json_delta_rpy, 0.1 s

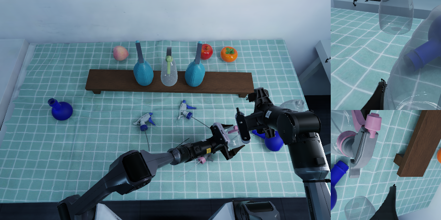R 296 -289 273, 58 -3 -82, 79 29 54, 71. L 275 -291 57, 35 -92 -18, -94 -35 0, 85. Camera 22 -18 857, 43 1 -90, -1 -100 -2

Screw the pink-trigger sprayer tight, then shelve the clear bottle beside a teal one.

{"right": {"position": {"x": -4.1, "y": -0.1, "z": -3.9}, "rotation": {"roll": -0.3, "pitch": 1.0, "yaw": 1.0}, "grip": 0.72}, "left": {"grip": 0.45}}
